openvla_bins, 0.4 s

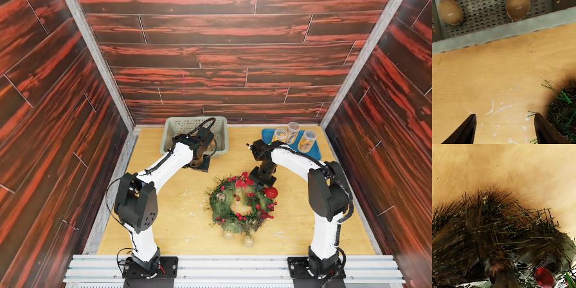R 185 201 903, -17 76 63, 79 49 -38, 0. L -87 98 890, -6 35 93, 98 19 -1, 66. Camera 892, -1 -64 -77

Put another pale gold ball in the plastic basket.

128 128 128 128 128 128 2 146 153 106 127 134 132 182
